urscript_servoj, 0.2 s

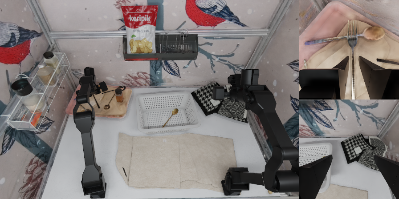R joints 0 71 75 -44 1 0, 356 -309 295, 76 -1 -65, -2 -100 0, 86. L joints 10 144 126 -45 -8 -15, 581 437 45, 42 23 -88, 47 -88 0, 20. Camera -199 71 899, 65 -1 -76, -2 -100 0
servoj([-0.0024, 1.2385, 1.3044, -0.7760, 0.0108, 0.0057]) # right
rq_move(0) # right
servoj([0.1805, 2.5168, 2.2066, -0.7782, -0.1473, -0.2701]) # left
rq_move(197) # left

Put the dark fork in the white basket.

servoj([0.1820, 2.5257, 2.1973, -0.7598, -0.1464, -0.2670]) # left
